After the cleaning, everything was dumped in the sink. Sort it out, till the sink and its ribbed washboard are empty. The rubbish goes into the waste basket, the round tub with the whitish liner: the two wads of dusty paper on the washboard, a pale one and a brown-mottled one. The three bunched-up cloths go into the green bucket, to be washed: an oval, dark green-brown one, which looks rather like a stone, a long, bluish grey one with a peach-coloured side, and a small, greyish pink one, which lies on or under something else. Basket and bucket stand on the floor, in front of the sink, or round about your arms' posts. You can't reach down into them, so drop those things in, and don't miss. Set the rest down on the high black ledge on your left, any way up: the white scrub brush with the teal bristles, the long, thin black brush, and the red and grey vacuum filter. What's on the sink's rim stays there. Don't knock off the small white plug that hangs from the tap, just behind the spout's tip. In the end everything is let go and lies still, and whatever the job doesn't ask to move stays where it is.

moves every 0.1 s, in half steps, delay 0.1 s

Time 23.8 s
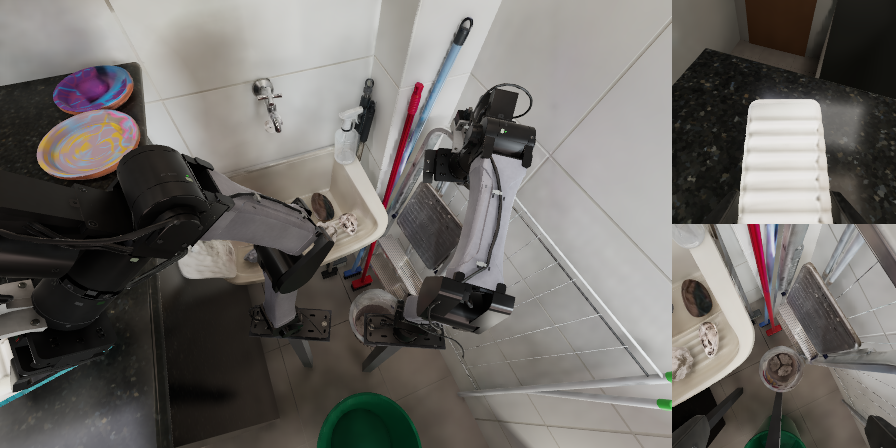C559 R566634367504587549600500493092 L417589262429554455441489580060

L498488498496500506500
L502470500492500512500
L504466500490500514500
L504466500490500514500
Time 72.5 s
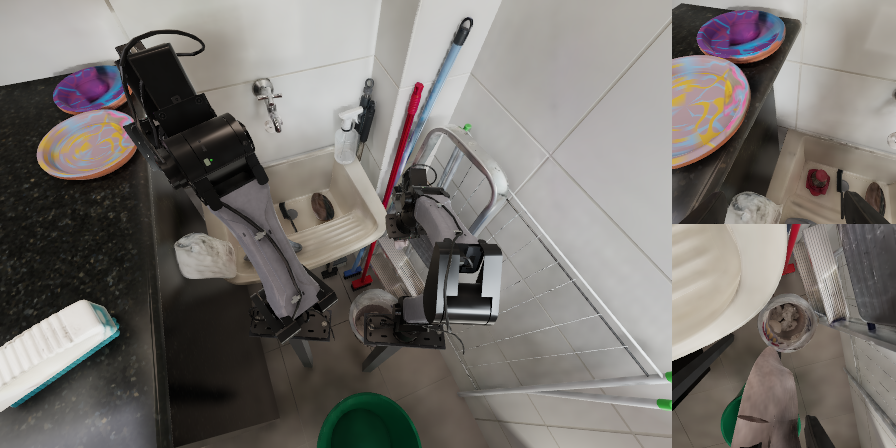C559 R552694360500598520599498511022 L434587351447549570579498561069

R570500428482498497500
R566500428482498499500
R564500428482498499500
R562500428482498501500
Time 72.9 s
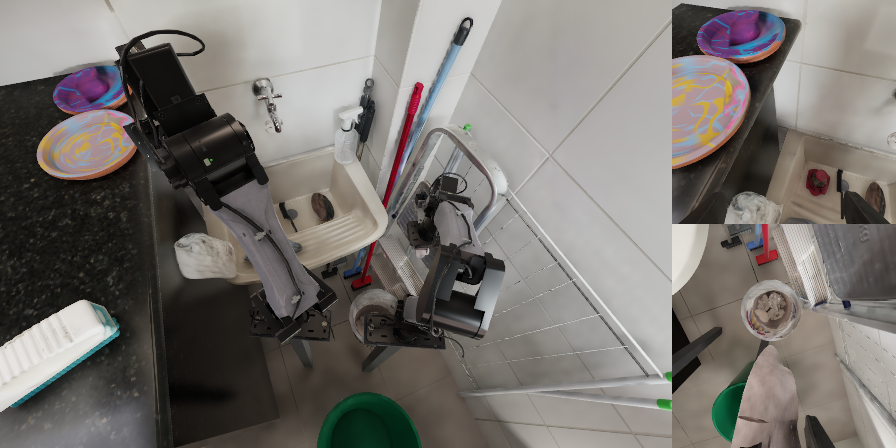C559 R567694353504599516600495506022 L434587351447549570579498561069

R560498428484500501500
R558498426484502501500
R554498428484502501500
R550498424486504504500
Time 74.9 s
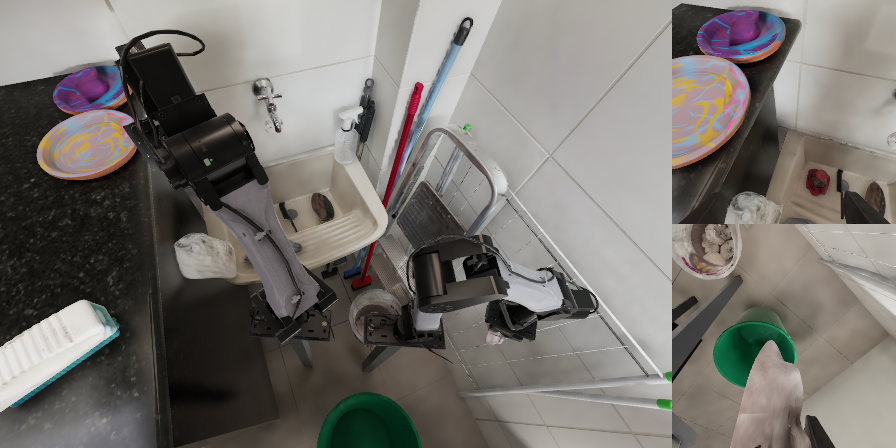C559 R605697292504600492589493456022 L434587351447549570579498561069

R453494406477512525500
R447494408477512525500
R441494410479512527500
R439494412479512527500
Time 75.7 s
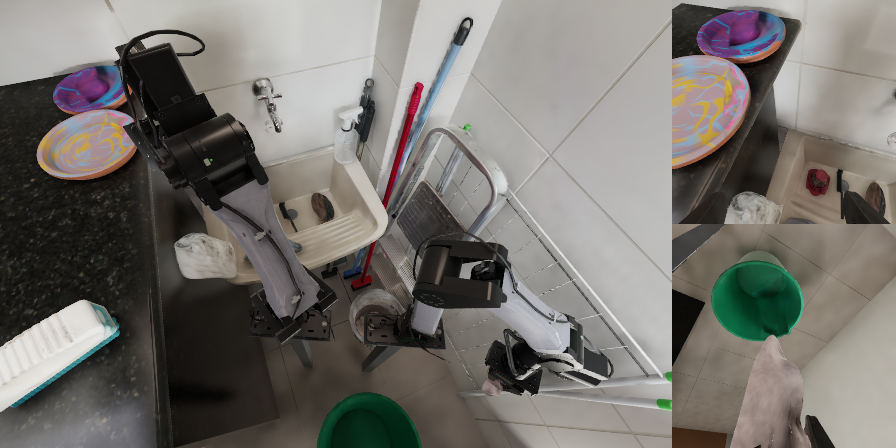C559 R594696263489596474579492439022 L434587351447549570579498561069

R416504429481514535500
R416504431481514535500
R414504433481516535500
R412502435481516535500
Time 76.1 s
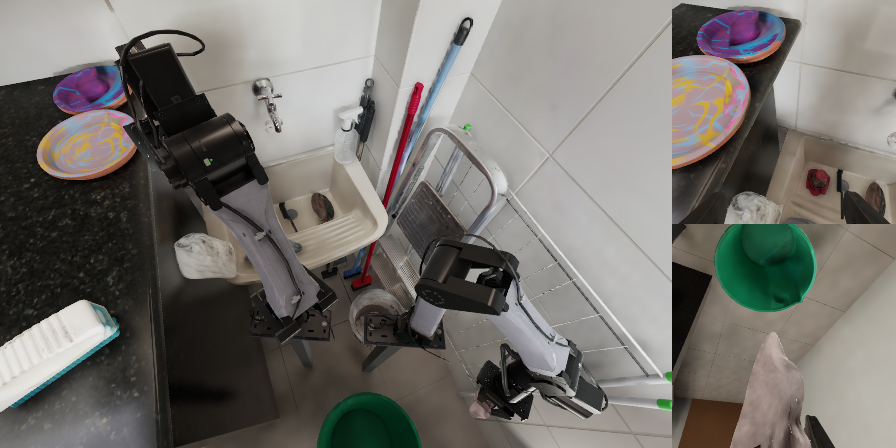C559 R584697251476592468573495432022 L434587351447549570579498561069

R412502437481516535500
R410500441483516535500
R408500443483518537500
R408498445485518538500
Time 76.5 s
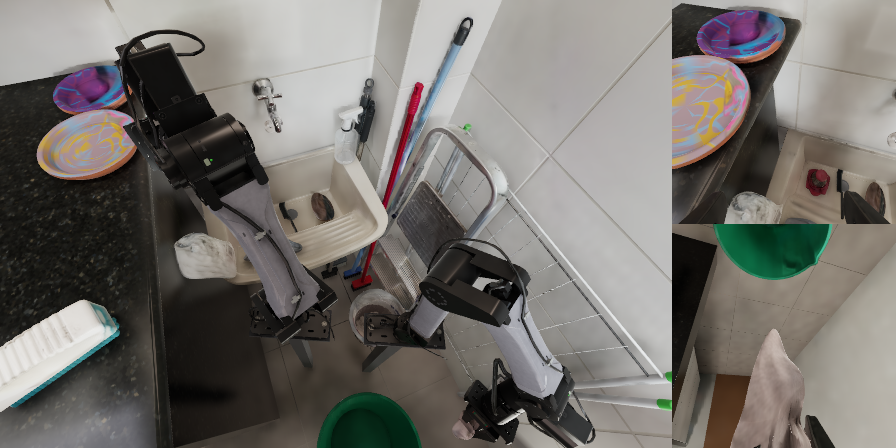C559 R572698241462585464564496424022 L434587351447549570579498561069

R412498451485516538500
R419496457487514536500
R429496466489510534500
R441494472491508530500
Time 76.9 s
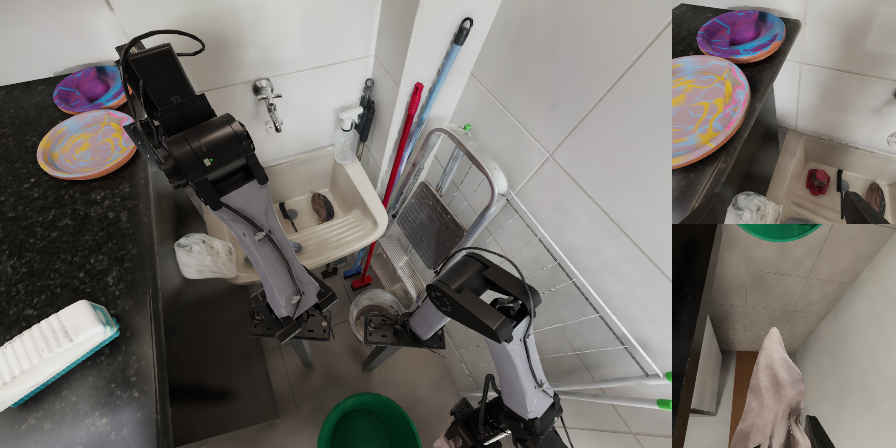C559 R561699233449578463556497417022 L434587351447549570579498561069

R451494480493506526500
R458494485495504524500
R462494489497504522500
R464496493499504522500
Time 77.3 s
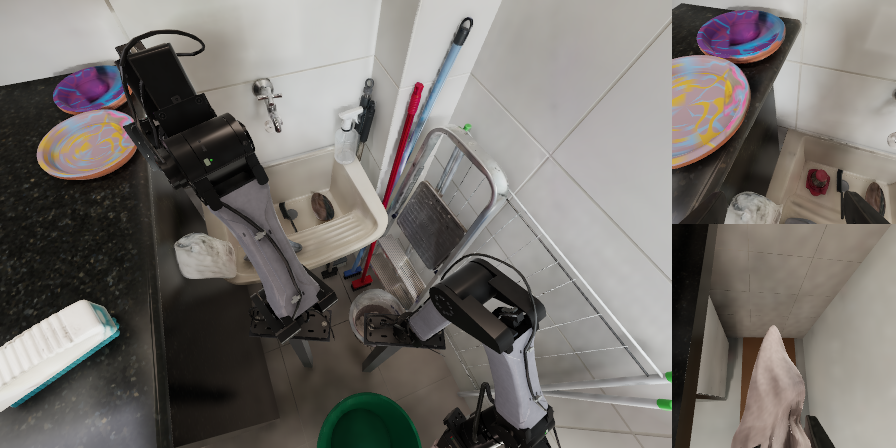C559 R556699229443573462552496415022 L434587351447549570579498561069

R464496495501504522500
R466496497501504520500
R466496497501504520500
R470494497499504518500
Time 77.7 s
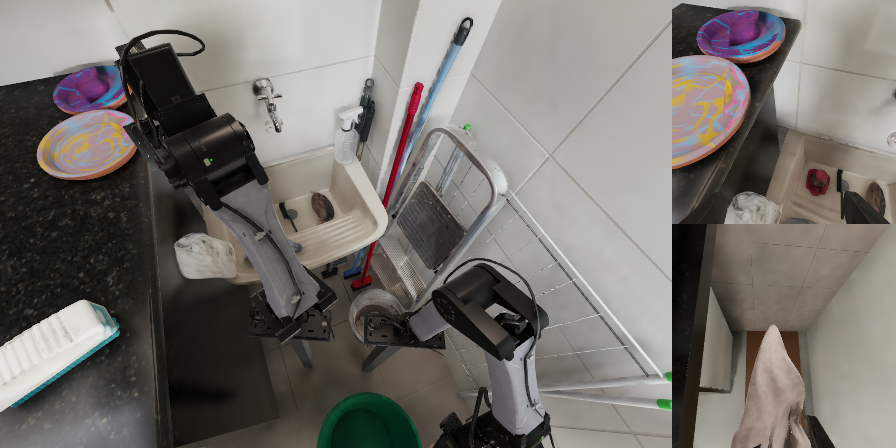C559 R553700227440570462550497414022 L434587351447549570579498561069

R474496501501502518500
R480496503503500516500
R482496507503500516500
R482496507505500516500
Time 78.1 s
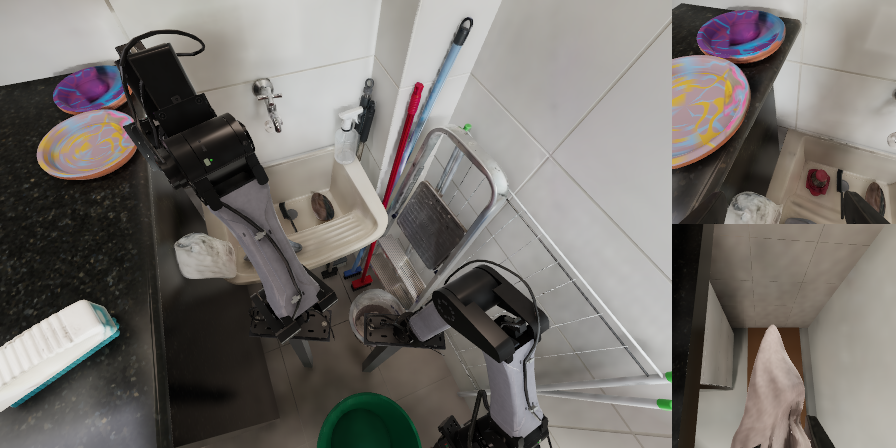C559 R552699226438569462549496413022 L434587351447549570579498561069

R482498509505502516500
R482498509505502516500
R484496509504502512500
R488494508504500510500
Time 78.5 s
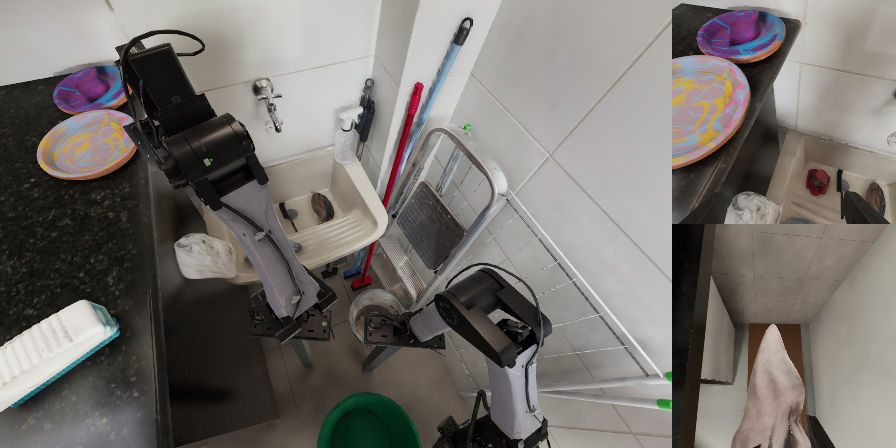C559 R551700226436567462549498413022 L434587351447549570579498561069

R490494508504500506500
R494498510504500504500
R496500508
R498500506
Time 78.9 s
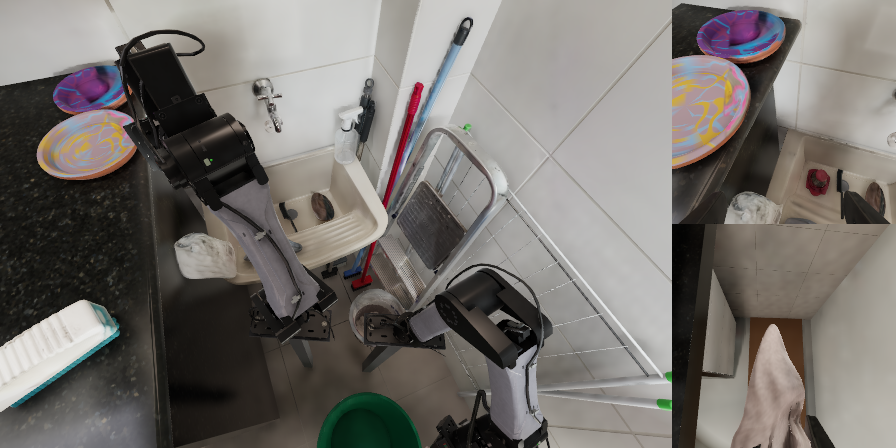C559 R549699226434565462549500413022 L434587351447549570579498561069

R500500504
hold
hold
hold
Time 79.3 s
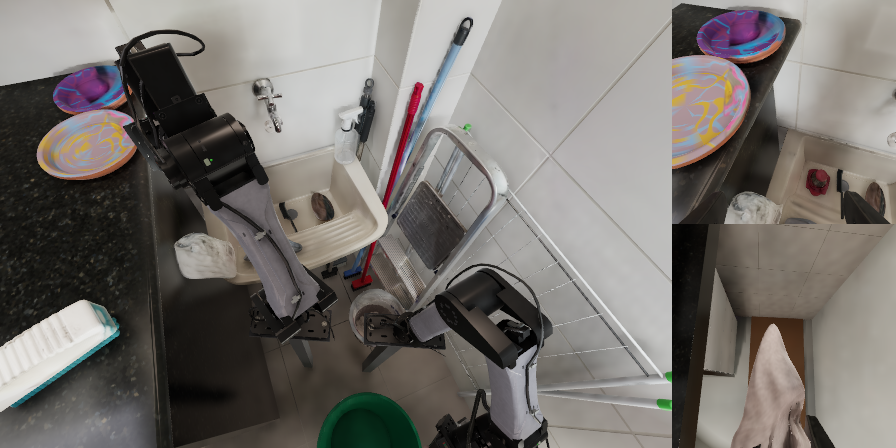C559 R549699227433565463549501413022 L434587351447549570579498561069

hold
R500500500500500498540
R502500500500500498540
R502500500500500498540
R502500500500500498531
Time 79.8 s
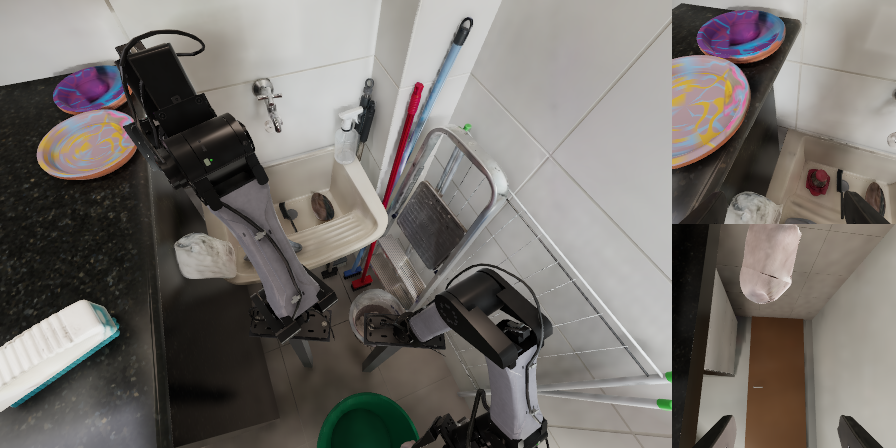C559 R549699227433565463549502413065 L434587351447549570579498561069

R502500500500500498523
R502500500500500498508
hold
hold
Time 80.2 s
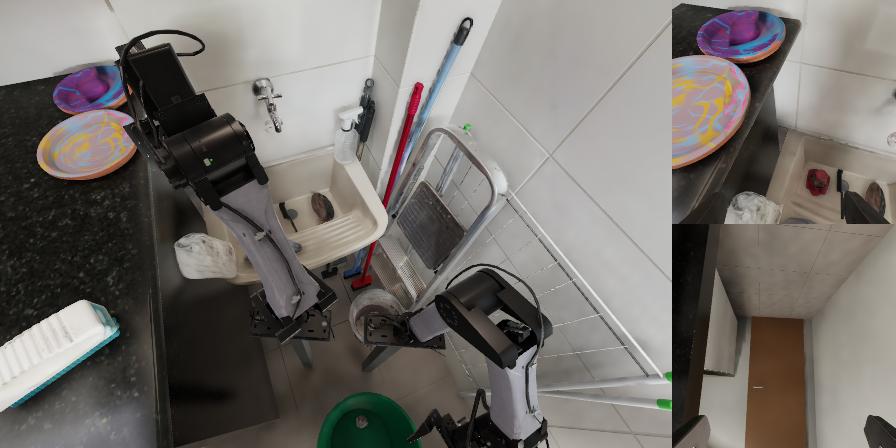C559 R549699227433565463549502413091 L434587351447549570579498561069

hold
hold
hold
hold
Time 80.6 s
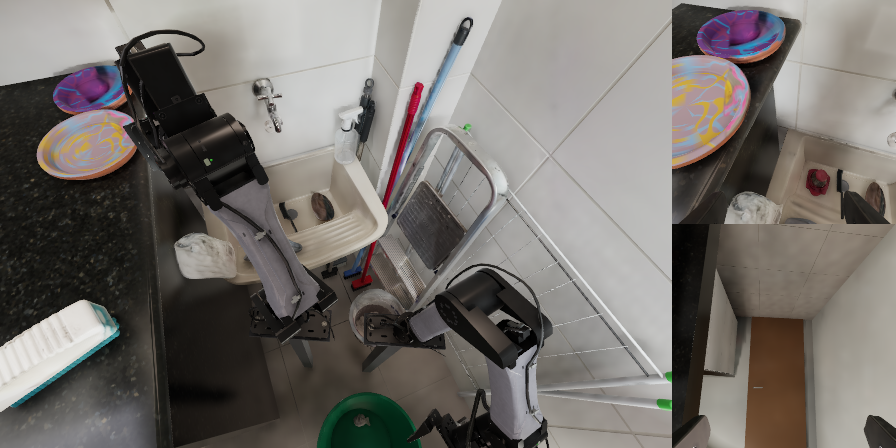C559 R549699227433565463549502413091 L434587351447549570579498561069

hold
hold
hold
hold
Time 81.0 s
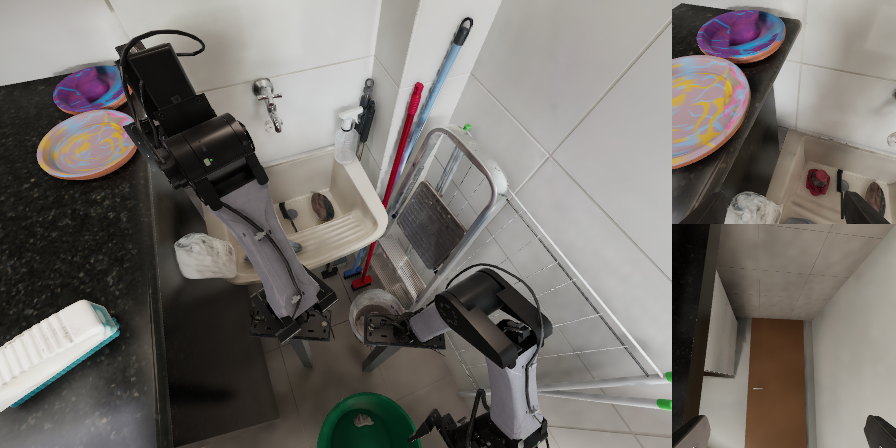C559 R549699227434565464549502413091 L434587351447549570579498561069

hold
R526498515504494494500
R551496532508486486500
R571496546513480480500
R557498538511486482500
R555502544513488482500
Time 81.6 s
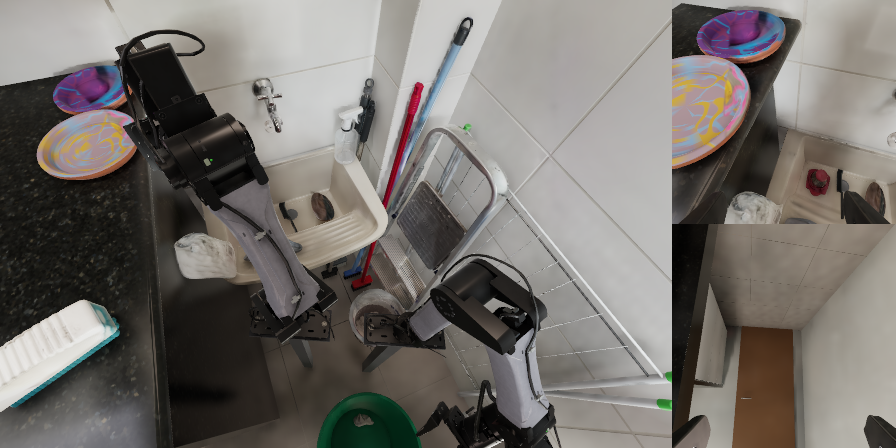C559 R556698231441570461556501417091 L434587351447549570579498561069

R561504548517486481500
R576500554517482477500
R559498540513488482500
R559498540513488482500
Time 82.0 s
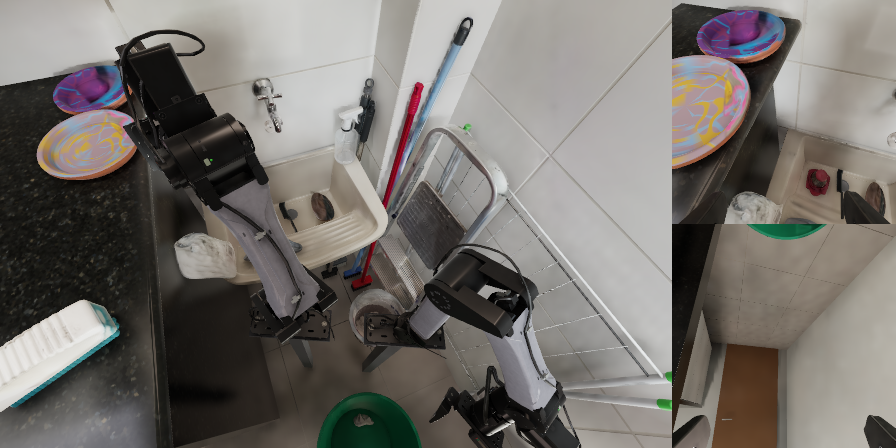C559 R565698238451578461564501423091 L434587351447549570579498561069

R565496544515486480500
R580492551515480474500
R586488557517478473500
R582490563519480475500
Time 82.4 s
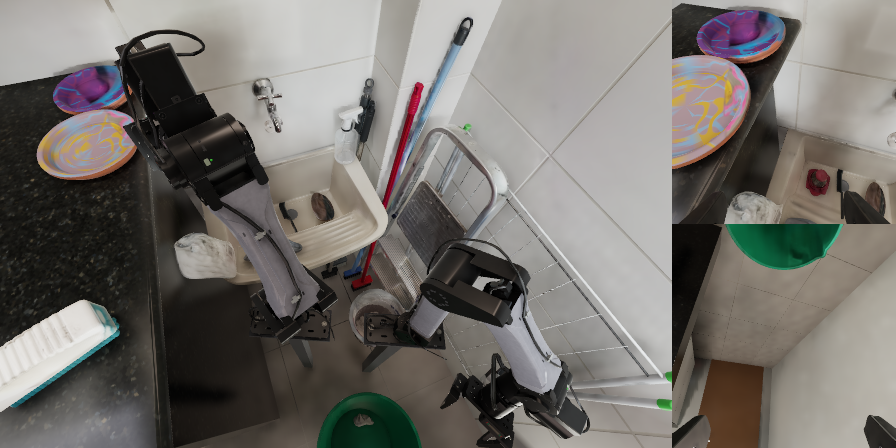C559 R574698246461584462571501430091 L434587351447549570579498561069

R580492567521480477500
R576494572521478479500
R572492576523478479500
R570490578523478479500
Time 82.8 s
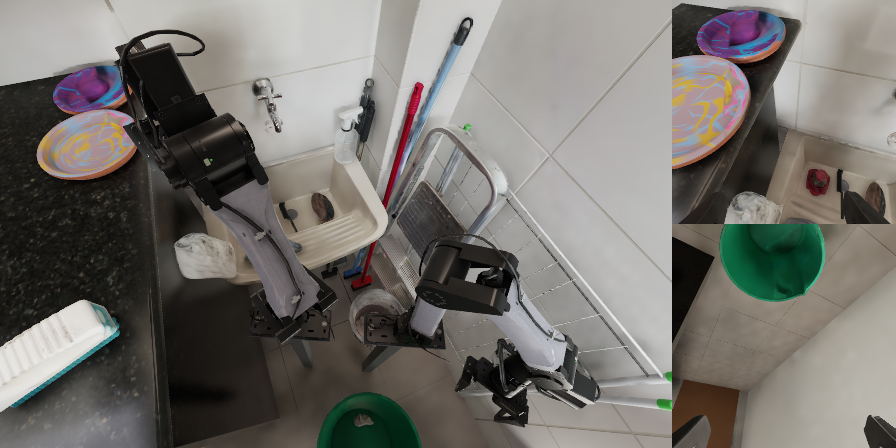C559 R584698256475591466580500441091 L434587351447549570579498561069

R565490580523478481500
R561492584523476483500
R557492586522476485500
R551492590524474487500
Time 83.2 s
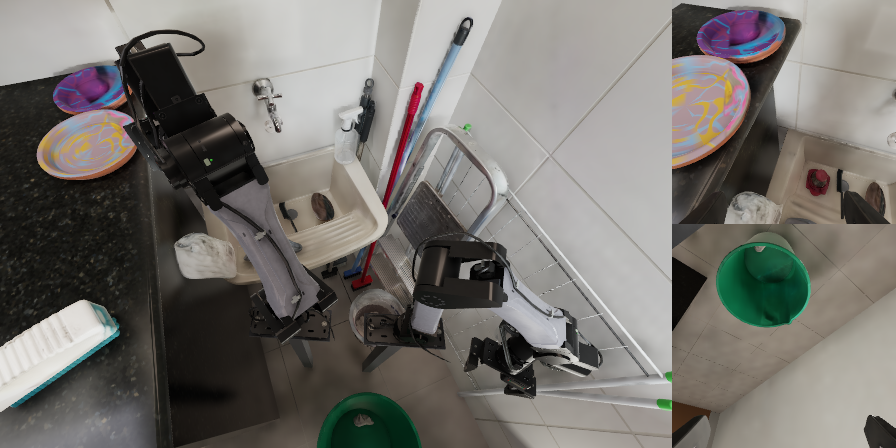C559 R592697268485595472588500453091 L434587351447549570579498561069

R547490594524474489500
R543490593524474489500
R539490597524474491500
R535490599524474491500
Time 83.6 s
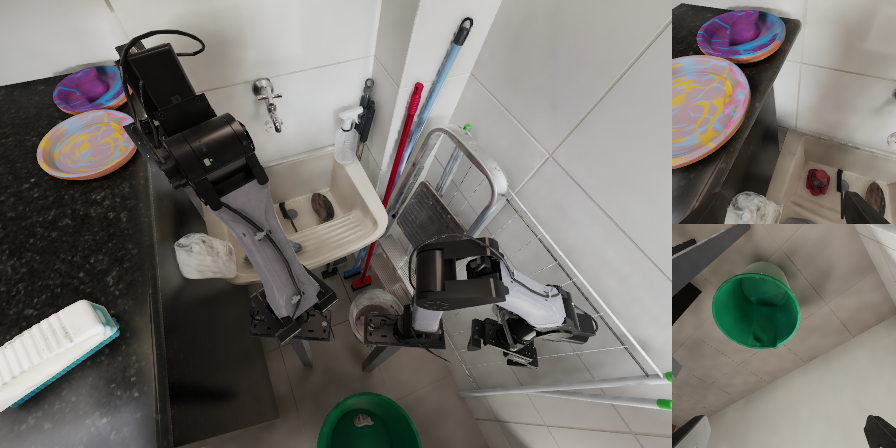C559 R597697282492598480595501469091 L434587351447549570579498561069

R533490595522474491500
R527490597522472491500
R523490599522470491500
R521488595522472491500
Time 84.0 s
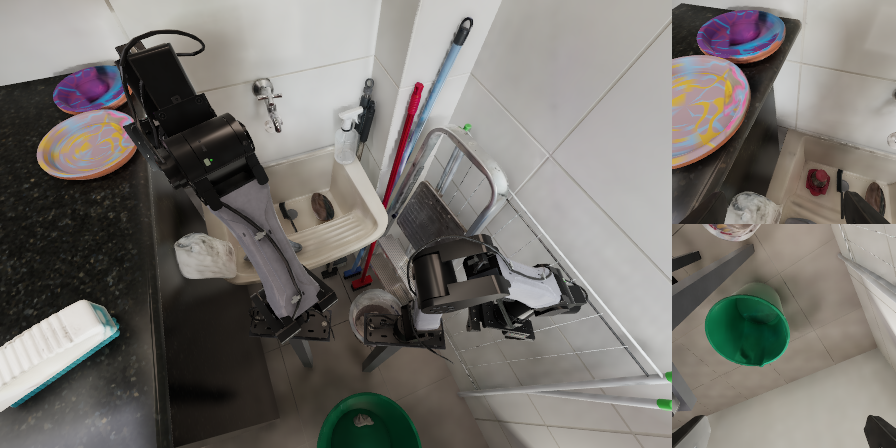C559 R599697295496599487599502485091 L434587351447549570579498561069

R515488597520470491500
R511488600520468489500
R509488594518470489500
R501490594518470489500
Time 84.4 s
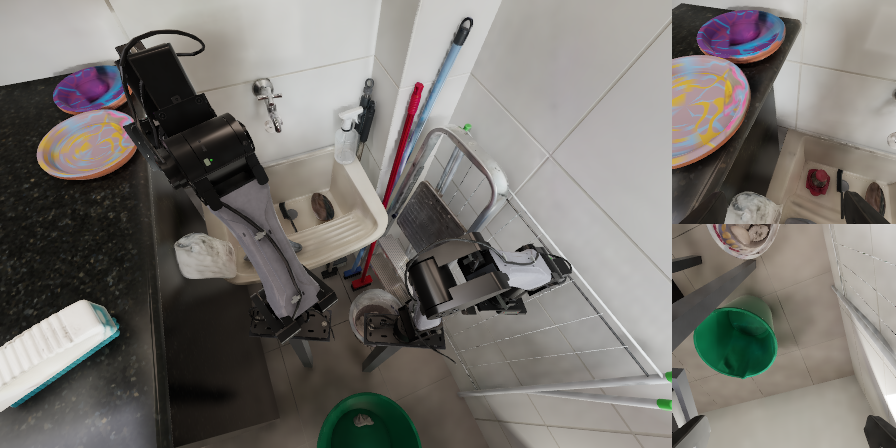C559 R598697308499600493600501505091 L434587351447549570579498561069

R493494596518468489500
R493494590516470489500
R483498590516470491500
R475502589516468493500
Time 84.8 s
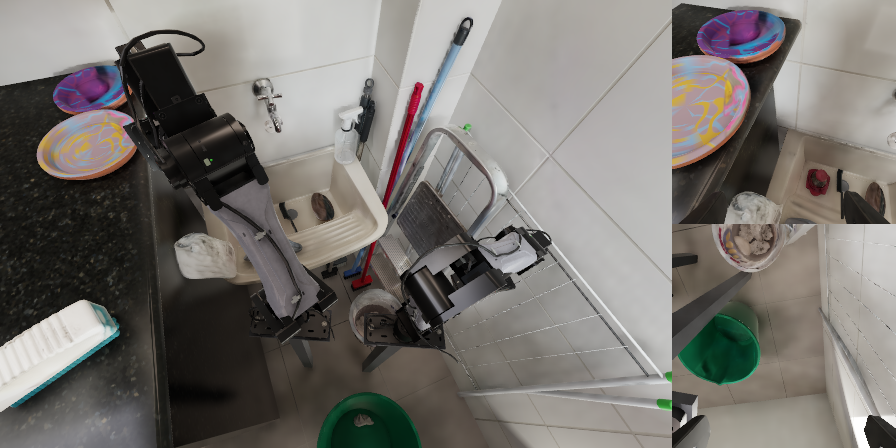C559 R594696320502600497597498524091 L434587351447549570579498561069

R475502581516470493500
R467502579514470494496
R461502579514468494500
R464504575514470496500
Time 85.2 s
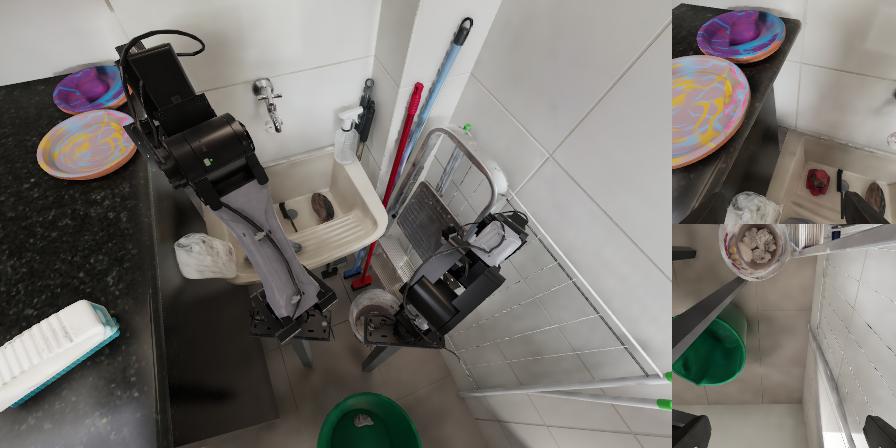C559 R588695330504600500591497542089 L434587351447549570579498561069

R456504571512470498500
R448504568512470500500
R446504566512470500500
R438504562510472502500
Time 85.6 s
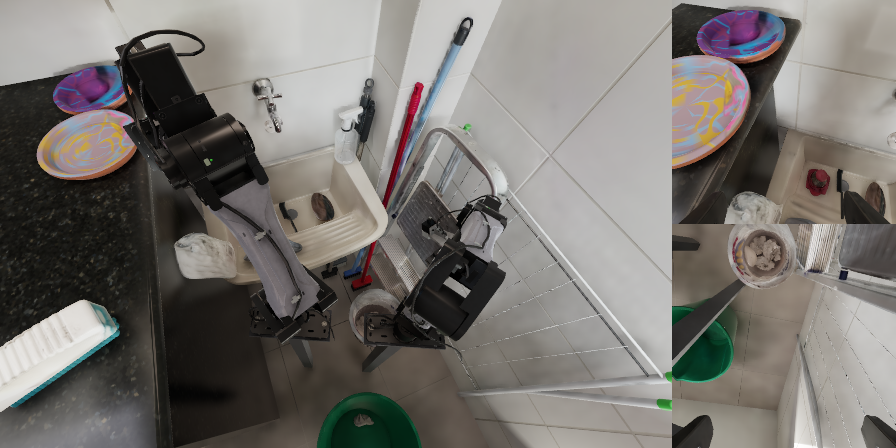C559 R579695338504600501581496559088 L434587351447549570579498561069

R432506558510474504500
R420506557508472506500
R441506546508482506500
R437508540506484508500
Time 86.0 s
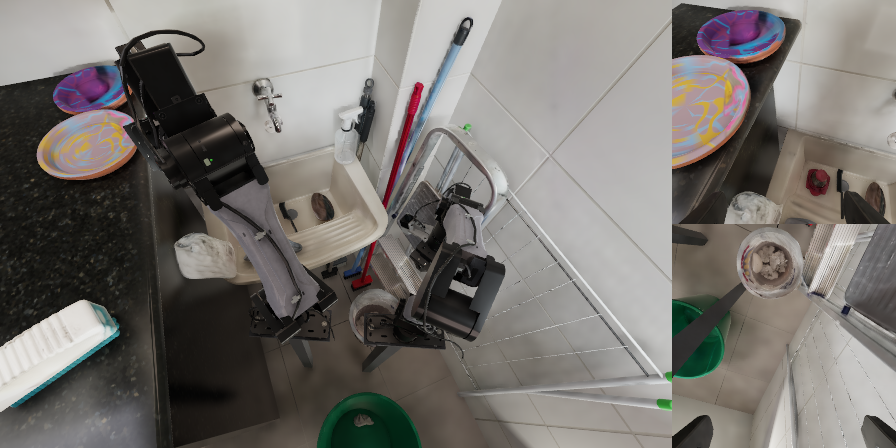C559 R568695344503600503568496573088 L434587351447549570579498561069

R429508540504484510500
R411510543502478510500
R425510538502484512500
R425508538502486512500
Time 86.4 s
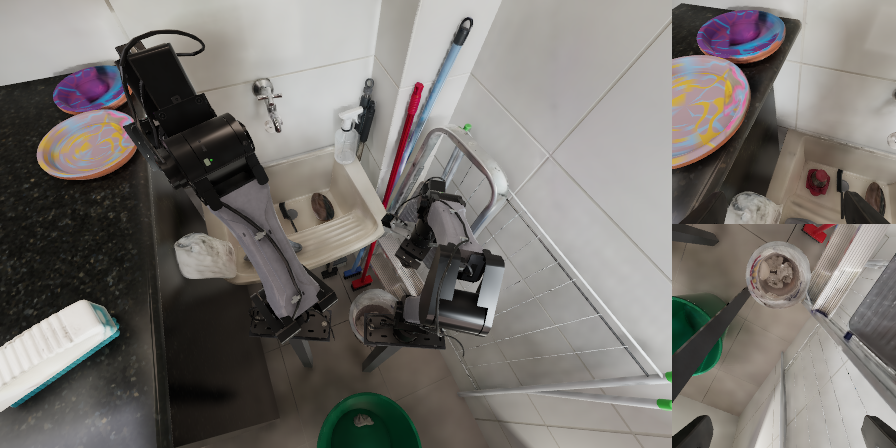C559 R557696346500600502558498581088 L434587351447549570579498561069

R421504540502488512500
R405504543502482514500
R419500543504486514500
R419500541502488514500
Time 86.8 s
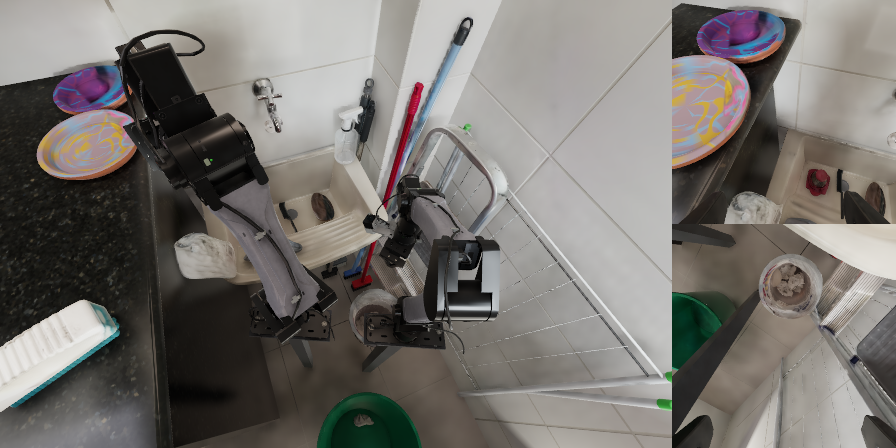C559 R546698348497600498549503587088 L434587351447549570579498561069

R411500541502488514500
R395502541501484516500
R411504535501488516500
R411504537501488516500
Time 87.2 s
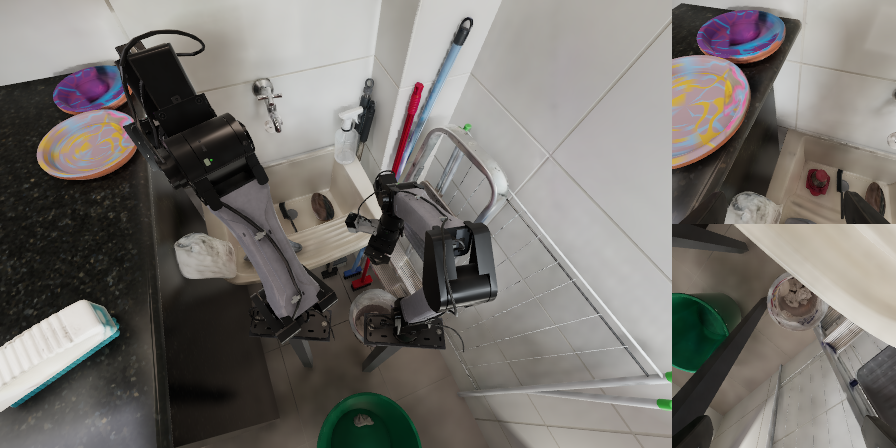C559 R534698349494600495540507592088 L434587351447549570579498561069

R405504541501486516500
R389504544501482518500
R403504539501486518500
R403504537501486518500
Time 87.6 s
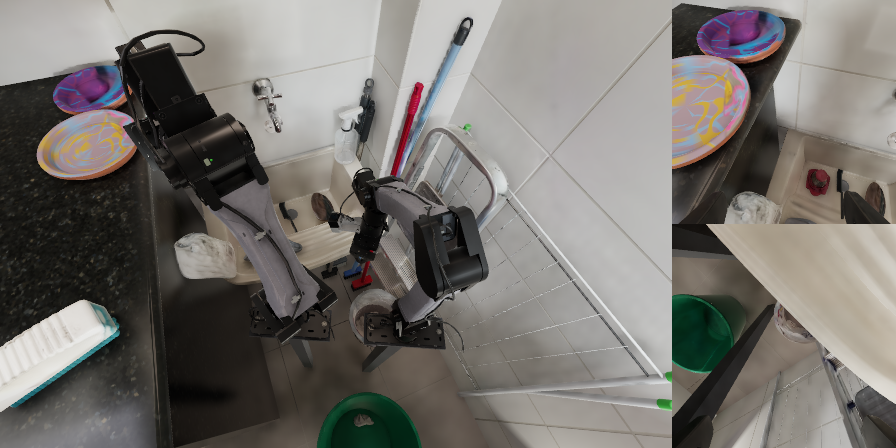C559 R522698351492599491530511595088 L434587351447549570579498561069

R399506537499484518500
R385508538499480518500
R401508533497484518500
R401508529497486518500
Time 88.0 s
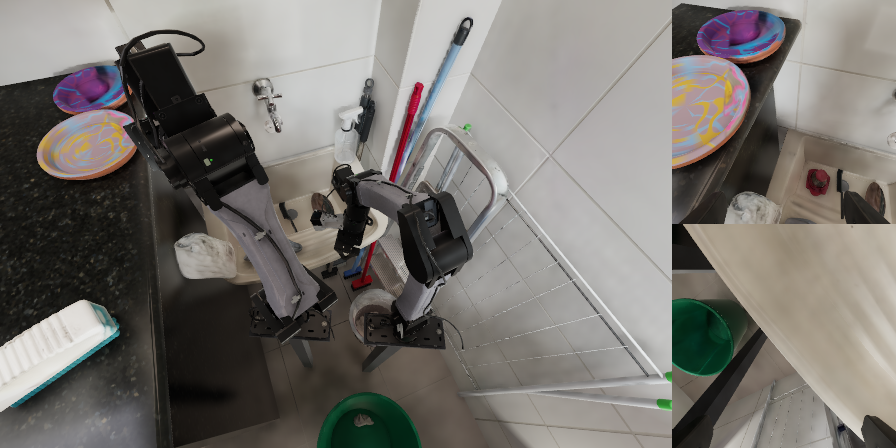C559 R510699354489599489520514597088 L434587351447549570579498561069

R395508527497484518500
R383510526495480518500
R399510519495482516500
R401512517493484516500
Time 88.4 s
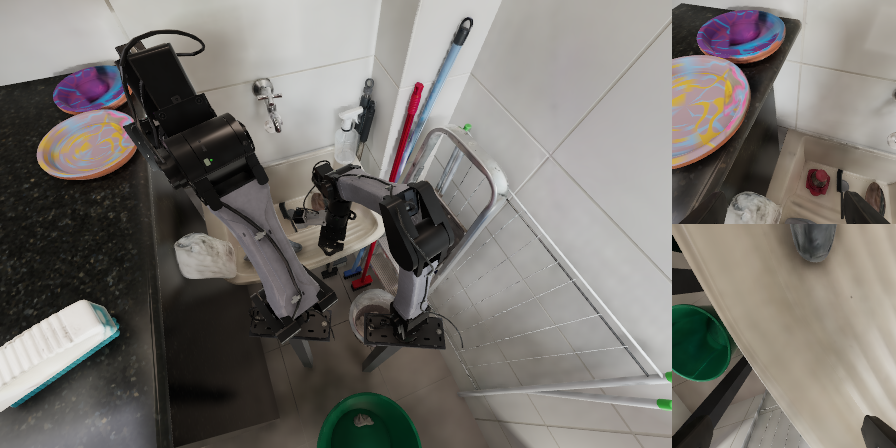C559 R498699357485598487510515598088 L434587351447549570579498561069

R399510515491482516500
R387512514489478516500
R406514505488480514500
R410516499488478512500
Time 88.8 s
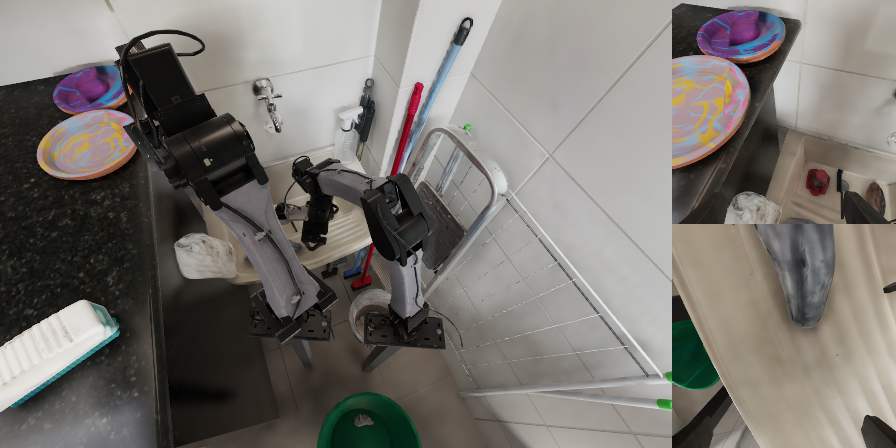C559 R484699361481597485501516599088 L434587351447549570579498561069

R410516497486476512500
R398516501486474512500
R410518495486476512500
R422518490486478510500
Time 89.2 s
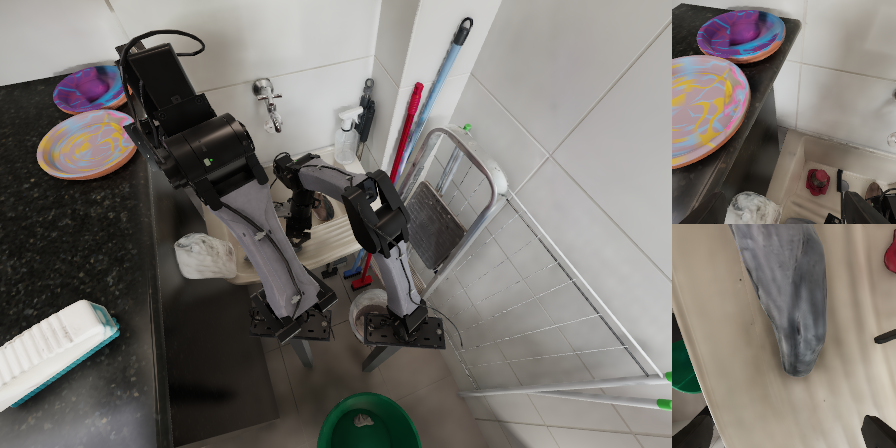C559 R472699363479596481491518598088 L434587351447549570579498561069

R434518488486482508500
R438518490488482508500
R444520488488484508500
R452522484488486506500
